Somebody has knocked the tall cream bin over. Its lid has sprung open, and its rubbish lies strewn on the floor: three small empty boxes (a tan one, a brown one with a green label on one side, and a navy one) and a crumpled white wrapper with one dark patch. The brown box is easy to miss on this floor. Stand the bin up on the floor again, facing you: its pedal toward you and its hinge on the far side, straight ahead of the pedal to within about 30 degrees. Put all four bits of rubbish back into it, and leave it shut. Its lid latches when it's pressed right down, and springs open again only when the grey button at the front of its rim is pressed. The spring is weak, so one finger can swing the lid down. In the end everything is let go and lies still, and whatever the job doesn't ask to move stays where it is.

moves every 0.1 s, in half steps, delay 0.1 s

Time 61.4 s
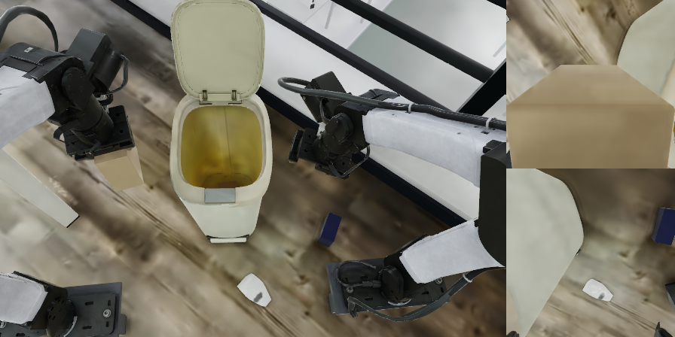C563 R536671333489598516596515475077 L440649326499599515595496531051

R551548484502502500500 L564468529505516495490
R537534488 L551474523505512497490
R532536489502498498500 L551476523505510497490
R534546492502498498500 L557476524503510496490
R545562485501500494500 L568476528505512497490
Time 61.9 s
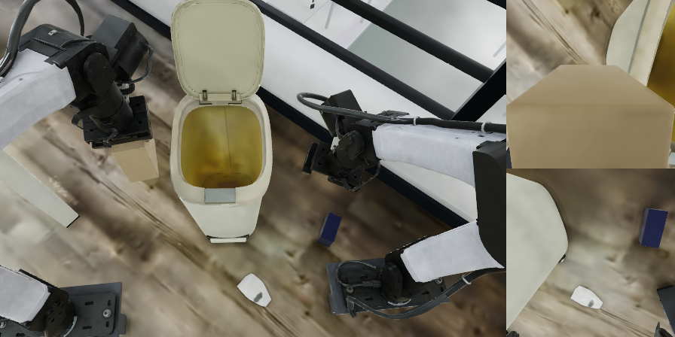C563 R545680331490598517595514471077 L449644330501599515597496522051

R537552484497498493500 L555480524505510497490
R535554484497498491500 L555484522505510497490
R536560490499498492500 L559484522505510497490
R544574481496500489500 L569486526505510497490
R536556480495500491500 L554488519504508499490
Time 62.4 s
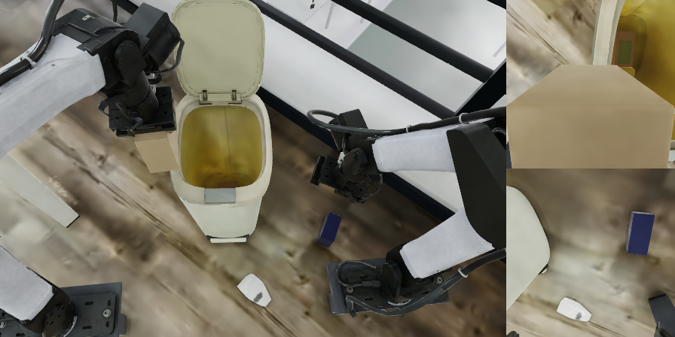C563 R552693329494598517594511468077 L460642333503599516599495514051

R534556481497498491500 L553490521506508499490
R532560489499500492500 L559490524506508499490
R540574478496500489500 L568492528508510501490
R532556477493500491500 L551496523506506501490
R530556479495500491500 L549496523508506503490
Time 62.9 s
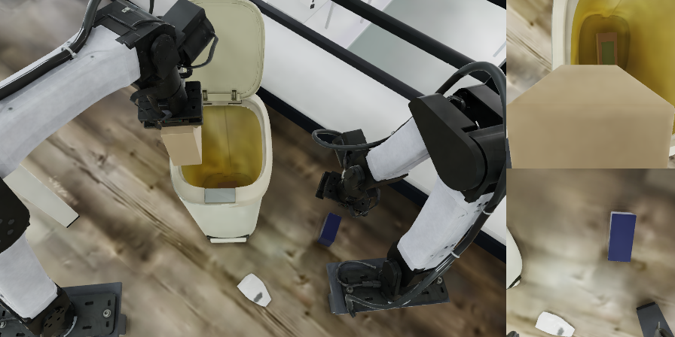C563 R559707325500599515594505465077 L472642336505599516600494508051

R529562487499500492500 L552494527510504504490
R534572479495502491500 L562496529511506504490
R531558475493500493500 L549500525510504504490
R521548483495500495500 L539500523508502503490
R514542492 L535498522508502503490
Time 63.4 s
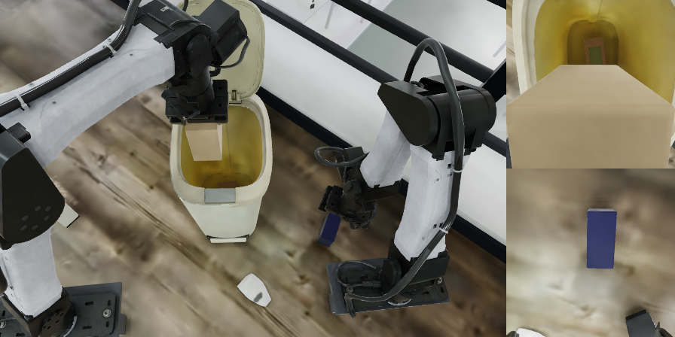C563 R564720323505599512593500462077 L481643339505598518600495503051

R511540496 L535498522508502501490
R508532503 L531500518508502501490
R506526511502498498500 L526498517506500501490
R504520513 L524496516506500501490
R504518513 L522496516506500503490
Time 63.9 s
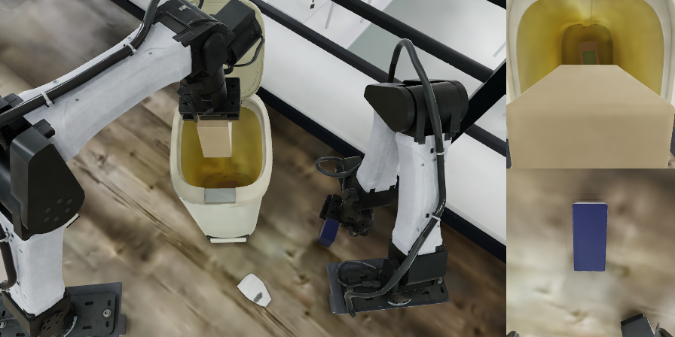C563 R566728320506599509592498462077 L487643342505598519600495502051

R504516511 L522498514508502503490
R504516511 L522498514508502501490
R504516511 L520498514508500501490
R504512511 L518496513508500501490
R502506511 L514496513506500501490
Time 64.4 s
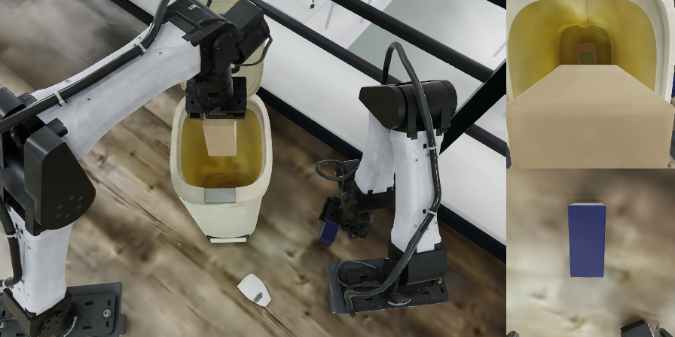C563 R566732320506599510592498461077 L489644343504598519600495502051

R502502511 L512496510
R500500512 L510496510
R500500512 L509498508
R500500512 L509498508
R500500510 L507498507
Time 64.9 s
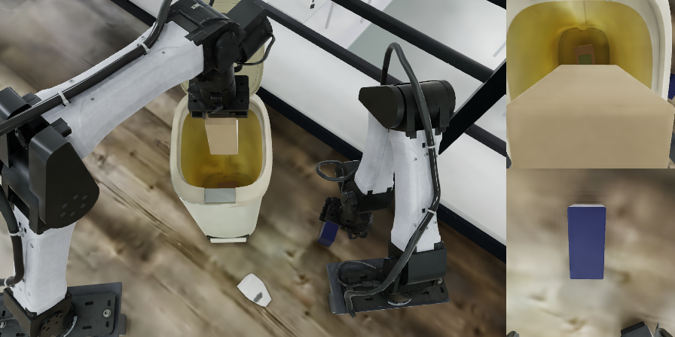C563 R566732320506599510592498462077 L490643343504598520600495502051

R501500506 L505498505
L501498504
hold
hold
hold
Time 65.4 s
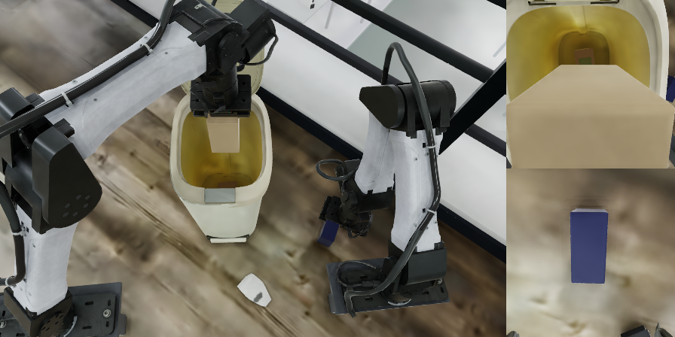C563 R566732321506599511593499463077 L490643344503598521600496502051

hold
R500512502500502498500 L502530502
R500522502 L504560503
R500530500 L495590493495500503490
R498530498 L488596486491500505490
R496530499500504500500 L486592487493500503490
R496530499 L486592487493500503490
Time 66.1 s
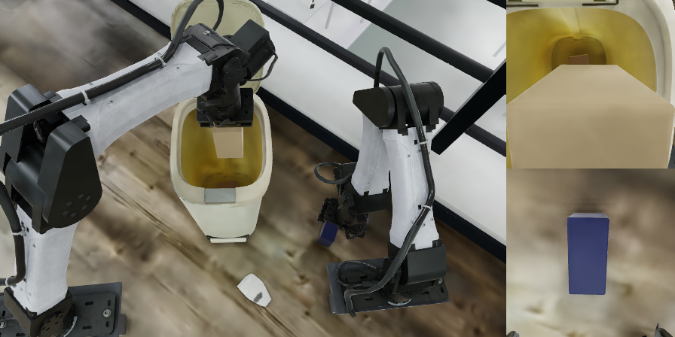C563 R567737322507599512593498462077 L492656346506597524600494501051

R496530499 L482596485491500505490
R498530500 L482600485491500505490
R498530500 L480604484491500505490
R498530500 L478604484491500505490
R496530499 L478602484491500505490
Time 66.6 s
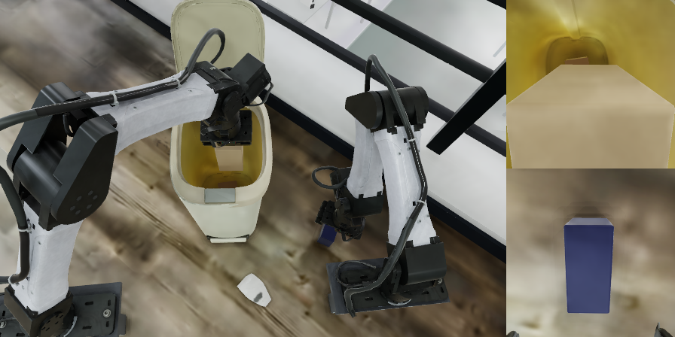C563 R567744323507599512592498462077 L492673347506597525600493501051

R496530499 L478602486491500505490
R498530500 L476602484491500505490
R498532500498504500500 L476604484491502505490
R498530500 L474602483489502504490
R500530500 L475602481489502506490
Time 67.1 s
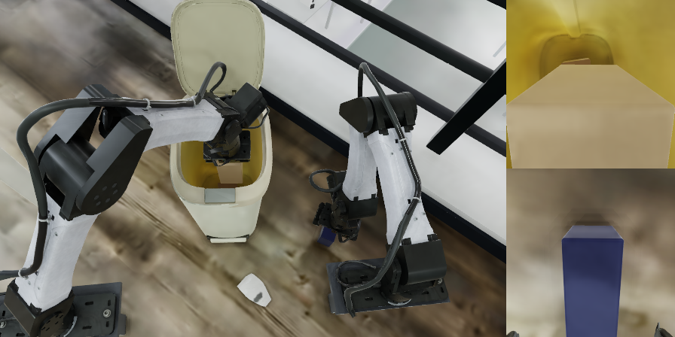C563 R567751324507599512592498462077 L493692347506597525600493501051

R500530500 L474600483491502505490
R500530500 L474600483491502505490
R500530502 L472600483491502505490
R502530502 L470600483491502505490
R502528500 L470594483491502505490
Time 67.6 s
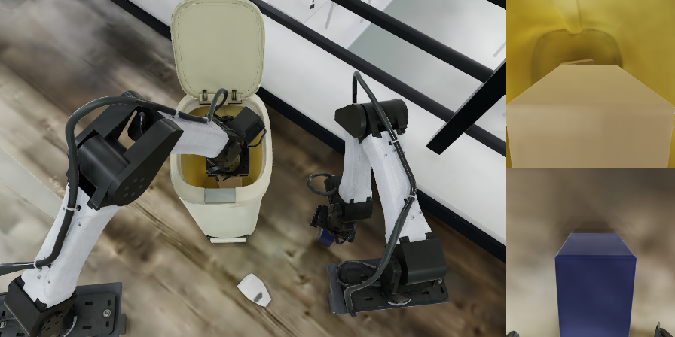C563 R567759325507599512592498461077 L493713347506597524600494501051

R502520498 L470568483491502505490
R500516498 L472558487491500505490
R500514500 L477548492494502501490
R500514500 L479550492494502501490
R502512498 L481542495494502501490
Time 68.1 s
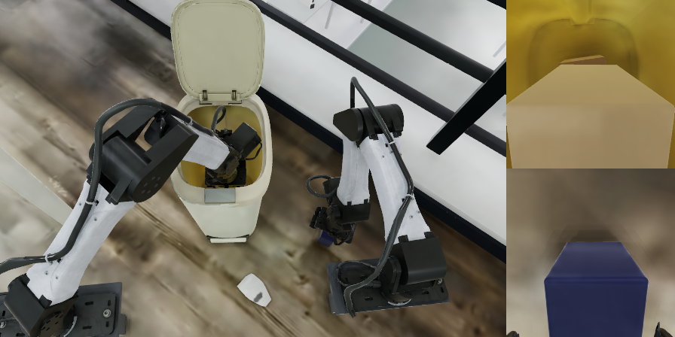C563 R567762325507599512592498461077 L491723345504597522600495501051

R502510498 L484532497
R500508498 L487524502
R500508500 L491520505
R500506498 L491520505
R500506498 L489520504
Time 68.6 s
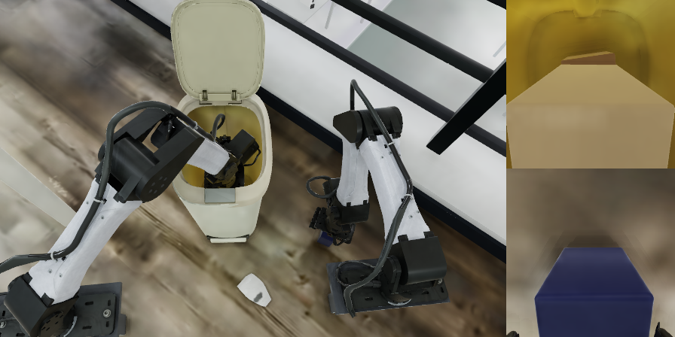C563 R567764325507599512592498460077 L490729344503598521600496501051

R499506496 L487520502
R498504498 L489514502
R499502496 L489508502
L491504503
R499500496 L491504503
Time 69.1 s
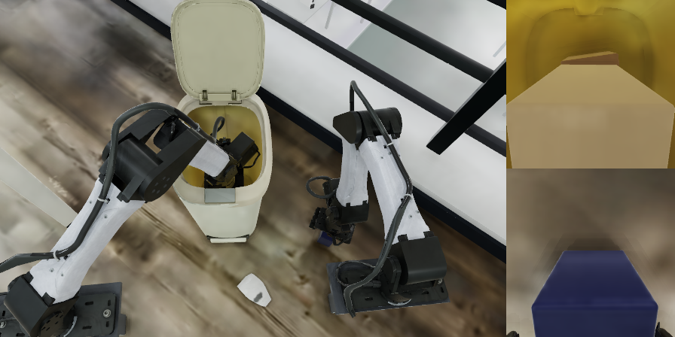C563 R567765326507599512592498460077 L489732344503598521600497502051

L491504503
L491504503
L492504501
L496504499
L499504496
L499504496
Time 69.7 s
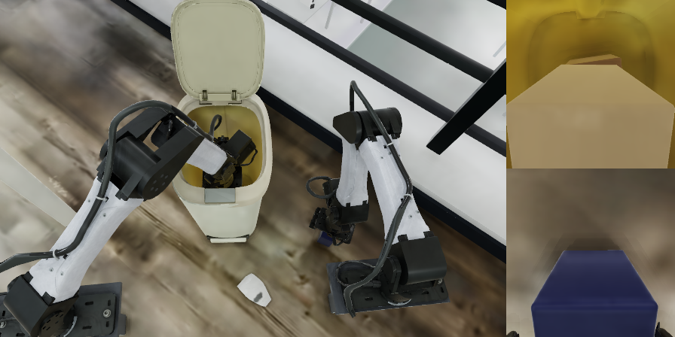C563 R567765326507599512592498460077 L488732345504598520600496501051

hold
hold
hold
R500500498500500500460 L498500498500498500532
R500500498500500500460 L498500498500498500532
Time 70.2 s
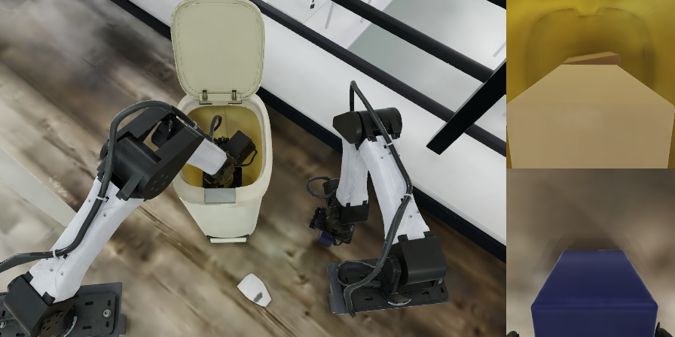C563 R567765325507599512592498460067 L488732345504598520600496500057

R500500498500500500469 L498500498500498500518
R500500498500500500486
R500500498500500500491
R500500498500500500491
R500500498500500500491
R498472500 L497482495
R498444502498500500490 L497464493
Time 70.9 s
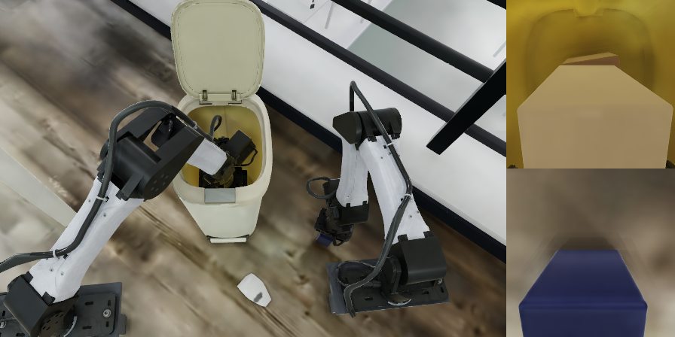C563 R567765325508599512592498460035 L488732345504598520600496500081

R494418513498498500490 L502430498
R487406542504496501490 L515392509
R481406552508494501490 L527356523509500493500
R481408541504492501490 L532340526512500492500
R480410531500492500490 L527342519512500492500
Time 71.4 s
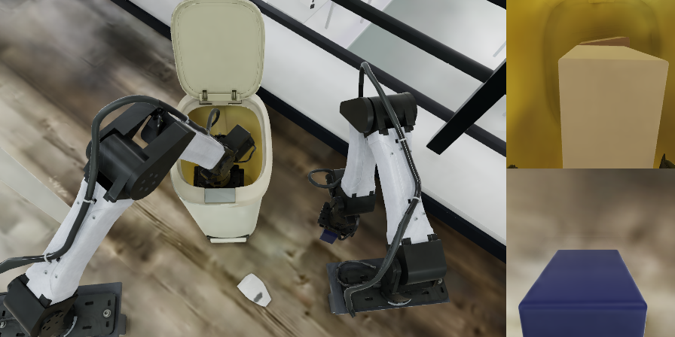C563 R567750324508599507592495462035 L486721342501599516600499501081

R478410533502492502490 L522350514509500493500
R475410538506492503490 L519354509509500495500
R474410536506490503490 L520352512509500493500
R470410533506490503490 L530338515514504492500
R470410533506490503490 L536324516516508491500
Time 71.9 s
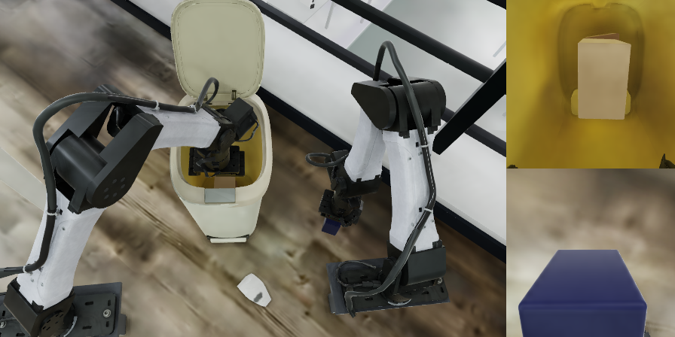C563 R563732326509600503594493467035 L485695341499599514600501502081

R477436530508494503490 L535362518516508489500
R477436530507494505490 L535384500516522491500
R476430524505494505490 L525400472511538498500
R466412531507492505490 L527402450508552501500
R463408538511492506490 L530400442510558500500
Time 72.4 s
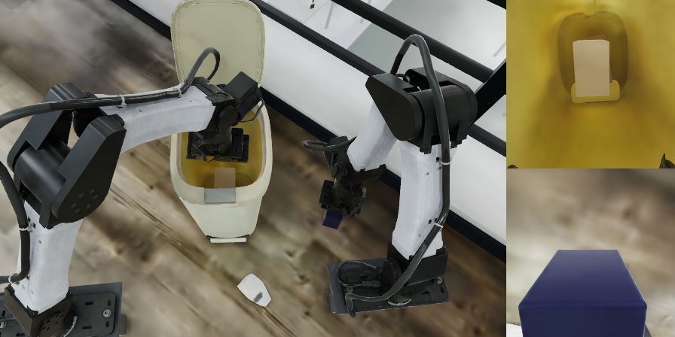C563 R561720326509600501595492471035 L488678340502599516600499493081

R461408538511492506490 L526414431508560499500
R460408544513492508490 L523426425508560501500
R457406549515494509490 L524438419506560503500
R455404549517494509490 L525442415506560503500
R453404547517494509490 L527448413506560503500
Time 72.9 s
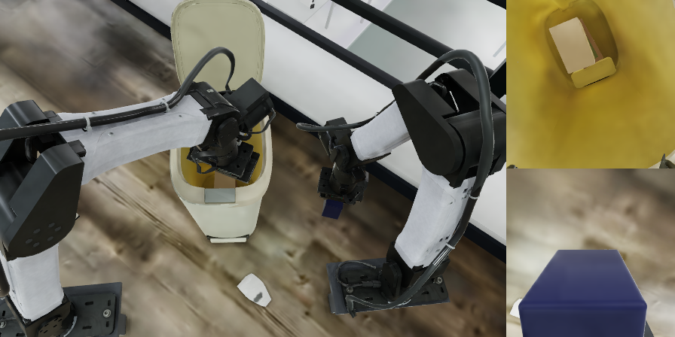C563 R556704328509600502597492477035 L491667327506598518592502460081

R452404545516494511490 L525454413508560501500
R450404544516494511490 L525462415508558501500
R451402540514492511490 L524470417508558503500
R449402538514492511490 L524478421508558503500
R447400538516492511490 L521486424506558503500
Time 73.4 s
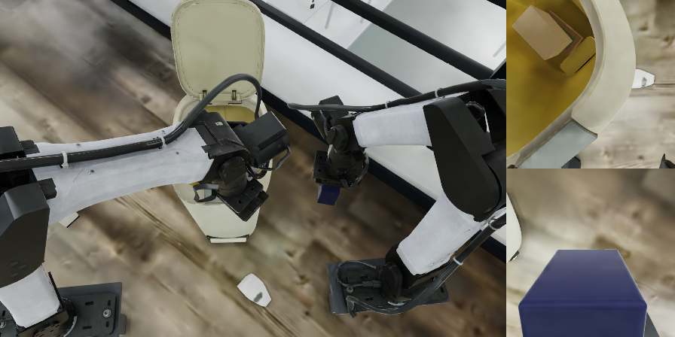C563 R550689331507600505598494483035 L496664310508598516572506431081

R443400535516492513490 L520492430506558503500
R442400533516494513490 L521496435506558503500
R440402532514494513490 L523504437506558503500
R438402530514494513490 L523512439504558503500
R434404529514494513490 L520522445504558503500
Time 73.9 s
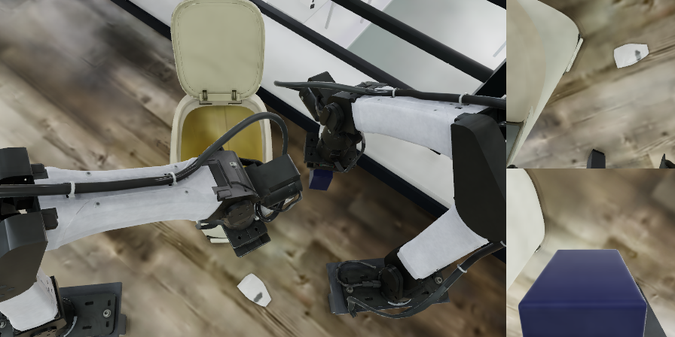C563 R541673334504600508599497490035 L499668296508599514541509409081

R431404527514494513490 L517534446501558506500
R425408526514494513490 L517550448499558508500
R423414523514494513490 L517568450496560511500
R421428521512494510490 L512580455494558513500
R424442519511496508490 L509584459492558511500
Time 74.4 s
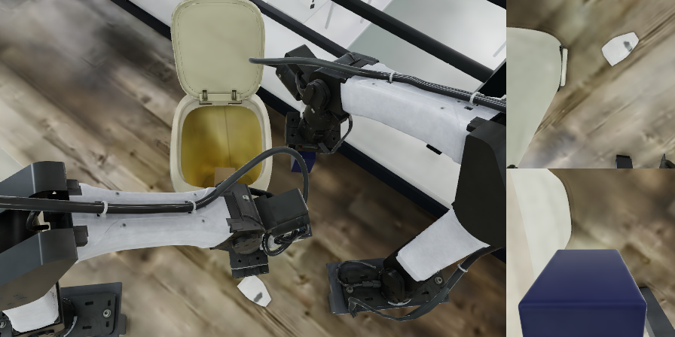C563 R529660337499599514600501496035 L503677289509599512512511401081

R443460515507498505490 L508560467493546507500
R447466515507500505490 L507562469491544507500
R442466517508500503490 L513566472491544505500
R442468517508498503490 L509568471491542507500
R443470515510498504490 L505574472491544507500
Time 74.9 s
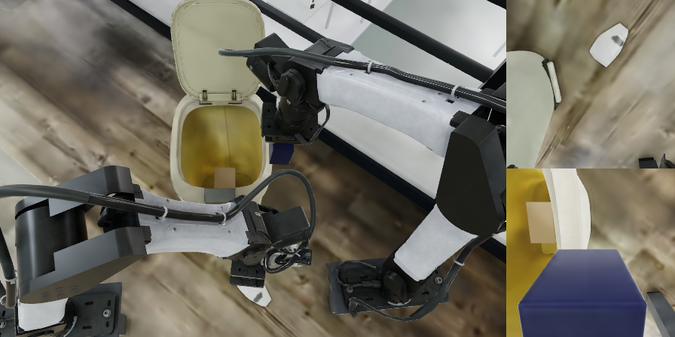C563 R517656339497599516600503500035 L505692286507600506487507401081

R442472517510500504490 L510576475491546505500
R443474515510500504490 L508576477491544505500
R441478514510500504490 L508578479491544505500
R441480514510500502490 L517574483492544501500
R440480516510500502490 L520570487492544499500
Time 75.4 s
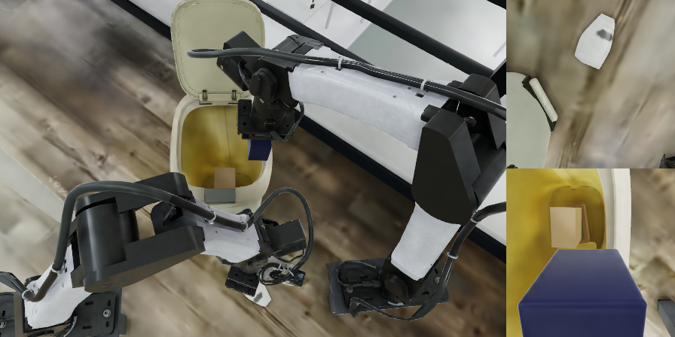C563 R505655341495598519600504503035 L504711284503600500463501407081

R442482517510502504490 L524570490492542497500
R444484517510502504490 L528572491495542495500
R445484515510502504490 L526570490495542495500
R457482513510502504490 L520548491494532497500
R463482512508502503490 L520538491494526497500
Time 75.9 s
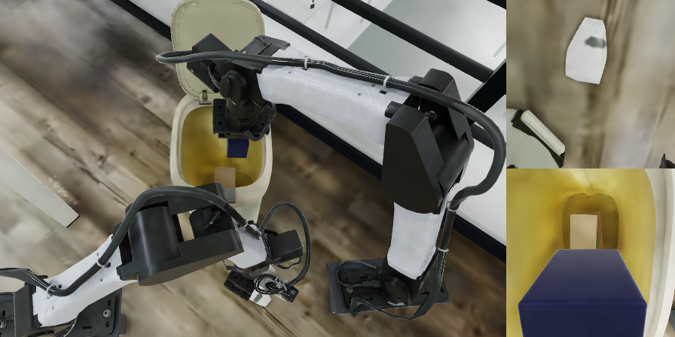C563 R495656342495598522600504505035 L505726284501600498445499416081

R467480515508502503490 L527532495497520493500
R465482514508502503490 L525534494497518493500
R470484511506502503490 L518532491497514495500
R474482508506502503490 L516526491497512495500
R478480508506502503490 L517518493497510495500
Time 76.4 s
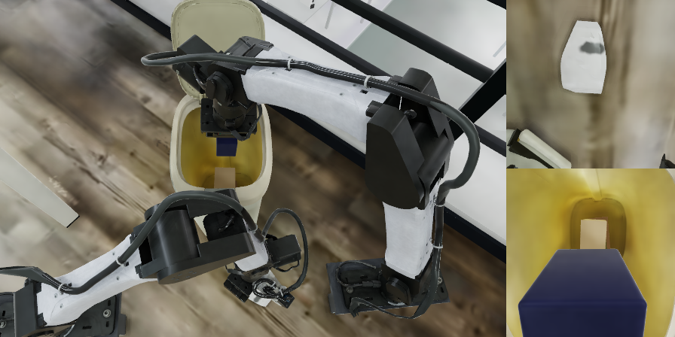C563 R490657344495597523600504505035 L506735283501600497438499422081

R481480507506502503490 L519514493497510495500
R481480507 L521514494497510495500
R481482507 L520516491497510495500
R480482509 L520516491497510495500
R485482508 L517510493497508495500
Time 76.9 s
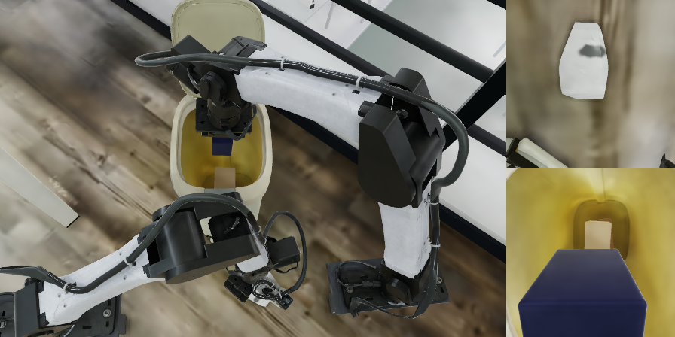C563 R488657344494597524600505504035 L506738284501600497436499423081

R487480506 L517504493497508495500
R489478504 L519498493497506495500
R489478504 L519498493497506495500
R489480504 L519498493497506495500
R489480504 L518498491497506495500
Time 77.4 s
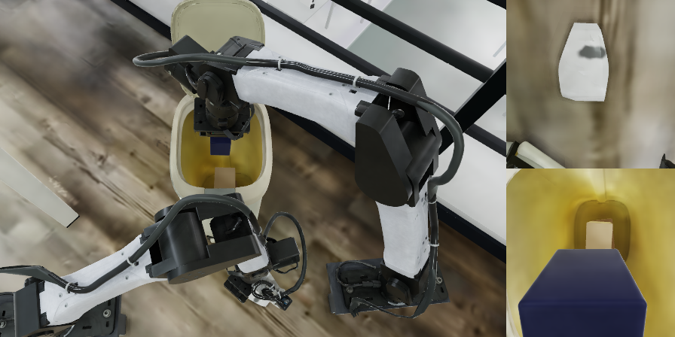C563 R487657344495597524600505504035 L507739284502600497435499424081

R491484505 L514500492496504497500
R497490504 L507500495
R500496502 L503500496
L499500496
hold
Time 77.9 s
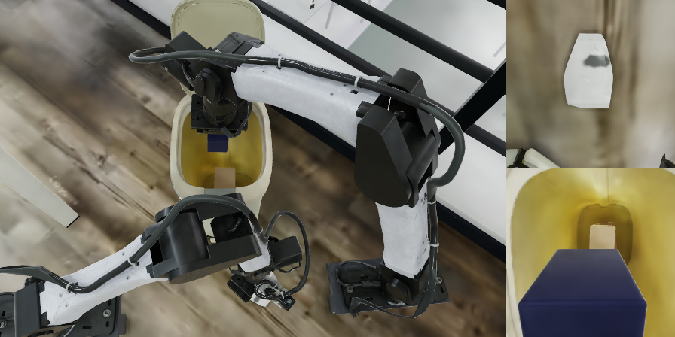C563 R486655345494596526600505504035 L508739283504600495434499425081

hold
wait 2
R496530497498498498490 L500516498500500500511
R494560497497498495490 L502532498500500500511
R495586495493498493490 L498546498500500502505
R504584487492498488490 L500536498
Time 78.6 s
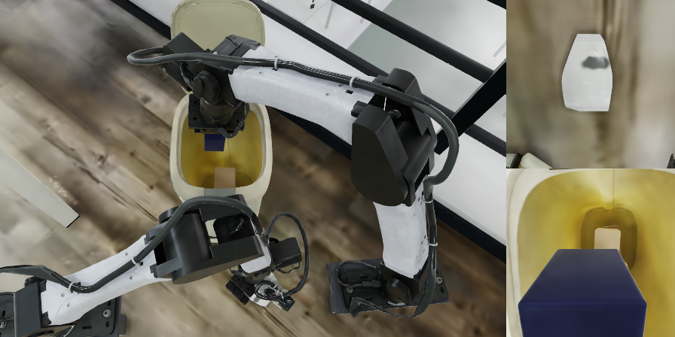C563 R484658346493596526600506504035 L508743283503600495434498425091

R510588488493500491490 L506532499
R512588492 L512532500
R518600491495500495490 L512540500
R522586488493500493490 L505532497
R524588490493500495490 L503534496
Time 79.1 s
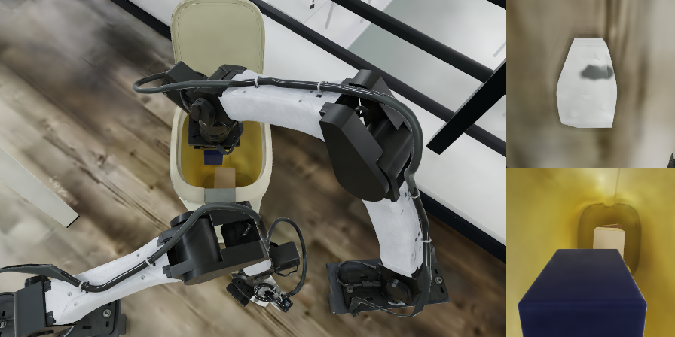C563 R483674346495597525600504505035 L508751283502600495434497425091

R519588493 L509536497
R522600492494500497490 L510542500
R524588488491498492490 L504532499
R526588488491498494490 L504532499
R521588494494500497490 L509536497
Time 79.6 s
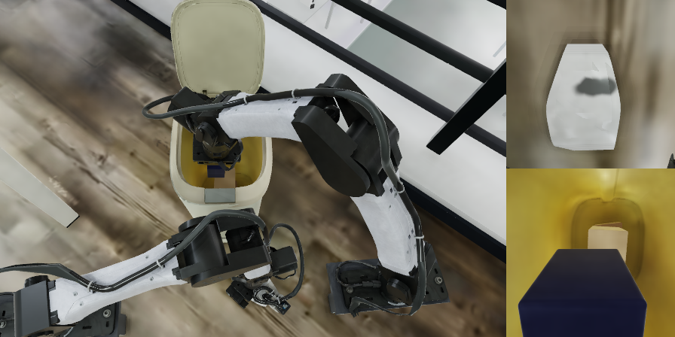C563 R484689346495597525600504504035 L508759283502600495433497426091

R526596492494498497490 L511540498
R532586489491498494490 L505534497
R532576489491498494490 L503528496
R526564492492498497490 L508522499
R522558492494498497490 L508520499
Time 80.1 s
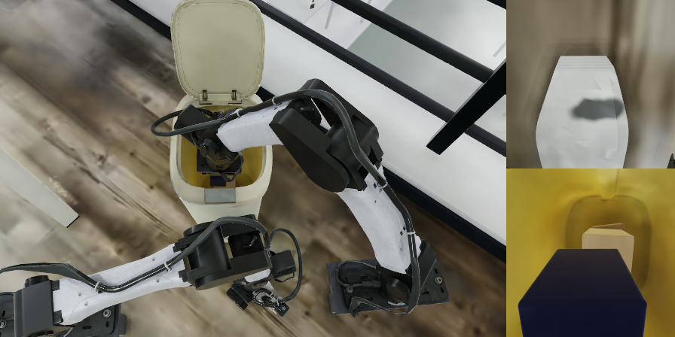C563 R484704346494597525600505504035 L509767282502600495433497426091

R526556488492498497490 L506518499
R526550488492498497490 L504516499
R524542490492498497490 L506514499
R524538490494498497490 L506510499
R522536492494498499490 L506508499
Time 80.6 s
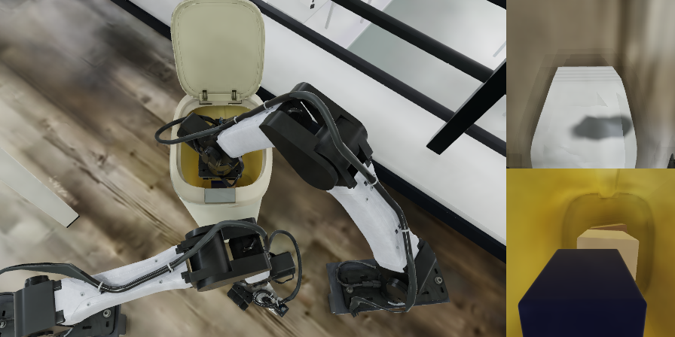C563 R485710346495597524600504504035 L509770282502600495433497426091

R522536490494498499490 L506508499
R524538490492498497490 L504510499
R526534488492498497490 L504508499
R524526490494498497490 L502506498
R520518491494498497490 L504502499
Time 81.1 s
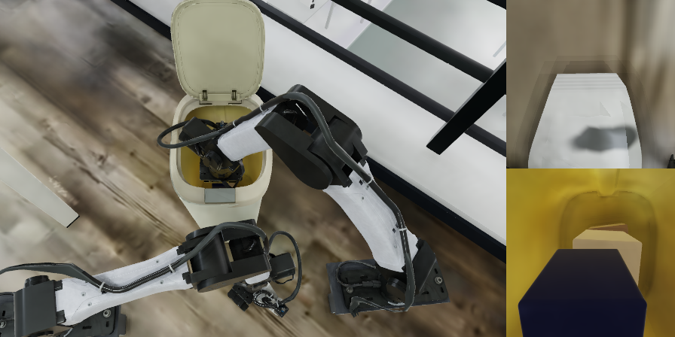C563 R485713346494597524600505504035 L509771282502600495433497426091

R522518490494498497490 L504502499
R522518492494498497490
R522518490494498497490
R518514491
R509510493
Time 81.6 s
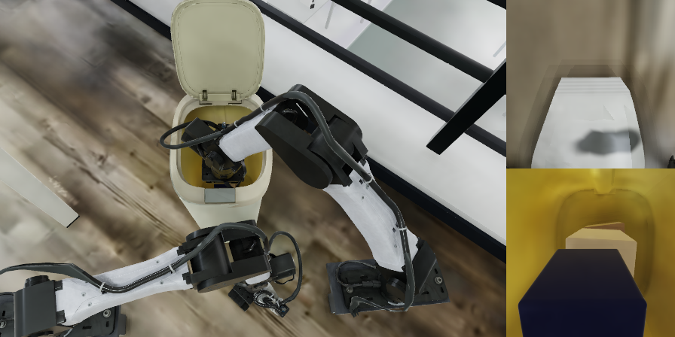C563 R487715345496597523600504504035 L510772282503600495433498426091

R503504496
hold
hold
hold
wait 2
R500500502500500500527 L498500500500502500460
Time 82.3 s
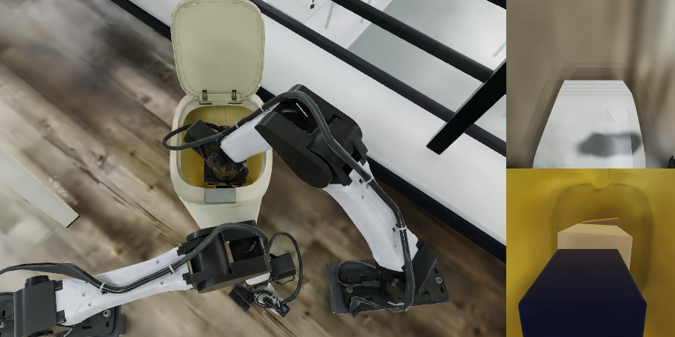C563 R488716345496598522600504505035 L510772282503600495434498425091

R500500502500500500527 L498500500500502500460
R500500502500500500515 L496500499500502502475
L494500499500502502486
L494500499500502502486
L496500499500502502486
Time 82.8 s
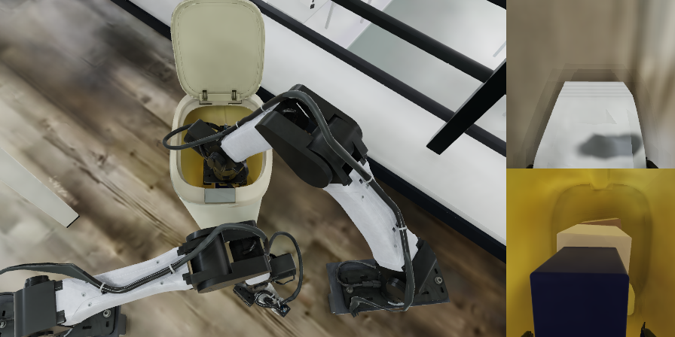C563 R488716345496598522600504505060 L510772282504600495434499425060

R498488500 L496470499498496502490
R498478500 L496440499496490499490
R496466499 L500410502494484499490
R494464501 L531408511497484491490
R487430504 L555380522494470485490
R483396507505500505500 L549362523492458485490
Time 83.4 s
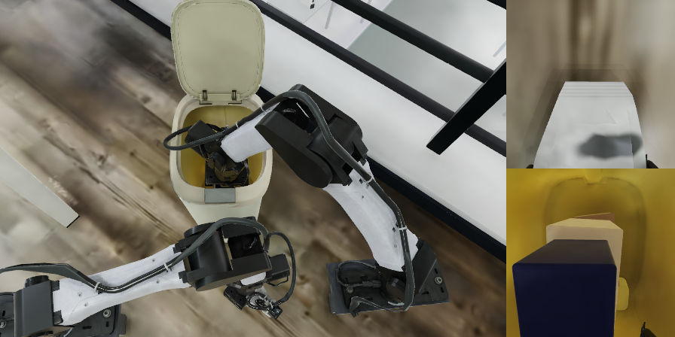C563 R490716343499598519600500505060 L504763280499600492438493422060

R472360511509500510500 L537352519488446486490
R463340516512500512500 L535354522488440486490
R460334518512500512500 L529356521490436488490
R459334517512502512500 L523358518490436490490
R466328519511504518500 L521354520494436489490
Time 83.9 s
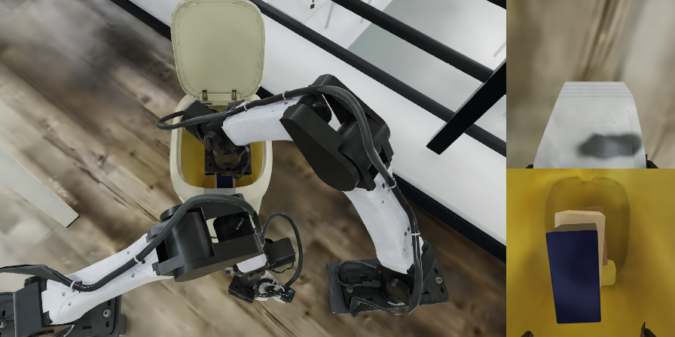C563 R490694343501599517600498505060 L505739280504599486464488407060

R474320520510506524500 L521348522496434489490
R477360516510506524500 L521386520498450489490
R491366527506510536500 L523382522502450488490
R517368531501514543500 L510370522506446491490
R536358537497516552500 L509342528512442490490
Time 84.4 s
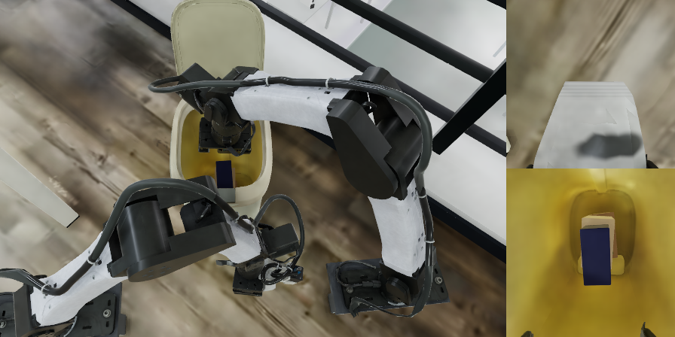C563 R489673346491598519600508502060 L505720280509599486490487401060

R543356534496512556500 L522326538521440485490
R539366531498506557500 L515328545525438486490
R535378530498502557500 L502338545526438488490
R537384533498500559500 L494352548524438488490
R536382537500498559500 L493358554525438484490
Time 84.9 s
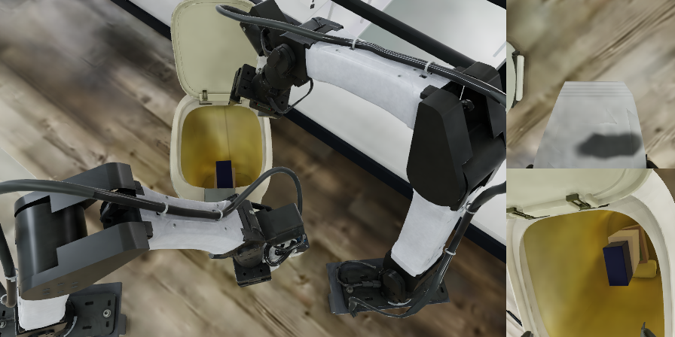C563 R502648359460589521589543488060 L505688284514599499526495404060

R535384543500496561500 L493368564523438484490
R532382548502494561500 L494374572521436481490
R519382554506494560500 L497390577517438481490
R511388557509492556500 L492404580516440480490
R503412543506490548500 L494420572513448482490
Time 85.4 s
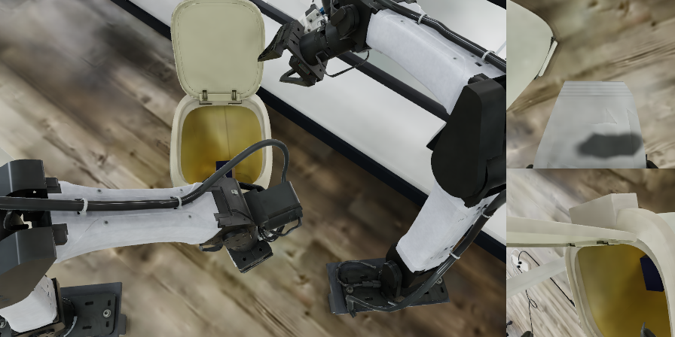C563 R513634370436574523572568482060 L502672290515598510553500415060

R502430549502490547500 L492426572511450484490
R502434557500490549500 L490428573511450484490
R501438551501490543500 L490432569511456484490
R495440552499490544500 L488436573511452484490
R488440559498488548500 L486436581511448484490
